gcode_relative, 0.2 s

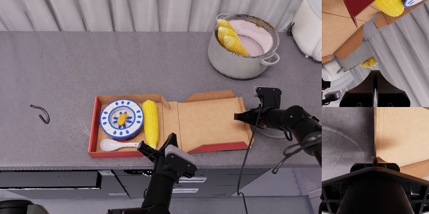R 348 -308 56, 53 15 -84, -2 99 16, 2. L 237 -41 144, 94 -24 -24, 33 81 49, 0. Camera -8 -2 711, 52 -2 -85, -3 -100 0

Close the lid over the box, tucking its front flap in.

T1 G91 G1 X-1.5 Y8.4 Z19.5 A-5.6 B-2.5 C0.0 S0.0
